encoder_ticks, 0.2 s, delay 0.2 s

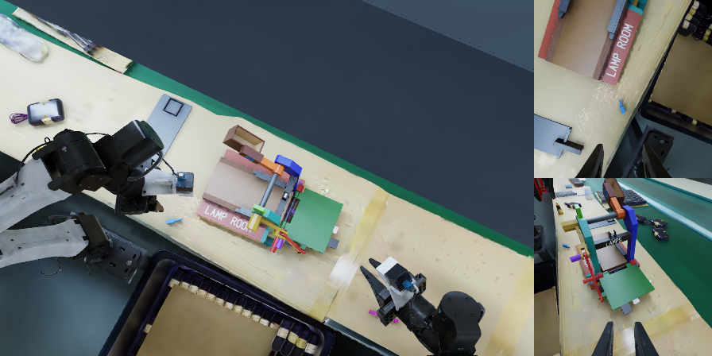R joints 27 50 34 -15 -35 -19, 209 -169 204, 37 83 -41, 91 -40 0, 20. L joints -30 62 66 -81 14 32, 144 255 197, 7 -31 -95, -90 -43 7, 38. Camera 64 -26 1053, 24 12 -96, 45 -89 0
2356,2613,2432,1881,1652,1831,20,1703,2752,2799,1123,2203,2412,38

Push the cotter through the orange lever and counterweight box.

2356,2613,2432,1881,1652,1831,21,1618,2613,2484,1318,2097,2225,37
